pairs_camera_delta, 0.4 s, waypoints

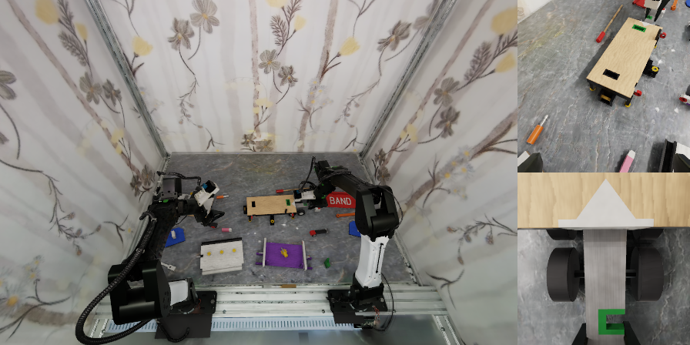R 238 153 988, -27 63 73, -8 -77 63, 23. L -167 125 823, 69 5 72, 52 66 -54, 94. Camera 893, 1 -64 -77

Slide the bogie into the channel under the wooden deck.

R: position x=-14 y=+1 z=-1 rotation rx=-0.2 ry=+0.0 rz=+0.3 grip=-14 | L: position x=+0 y=+0 z=+0 rotation rx=+0.0 ry=+0.0 rz=+0.1
